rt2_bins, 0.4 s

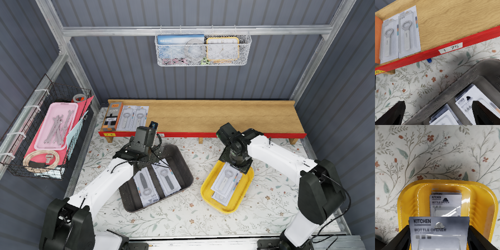R 305 -146 109, 19 -9 -98, -55 -83 -4, 67. L 371 220 162, 69 7 -72, -22 -93 -31, 88. Camera -107 54 902, 62 -1 -78, -2 -100 -1

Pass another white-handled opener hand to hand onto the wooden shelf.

0 134 140 135 134 124 132 106 95 110 128 131 126 120 12
